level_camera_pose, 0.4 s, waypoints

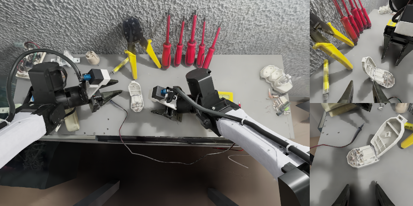R -16 607 138, -84 53 10, 16 6 99, 39. L -136 540 182, 83 42 36, 39 1 -92, 29. Camera 622, -3 97 23, 100 3 0
R496652285416553510516506599039 L466635295583542536539501408029

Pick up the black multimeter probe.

R507641284420553528535505593020 L466637295571549551561492422028
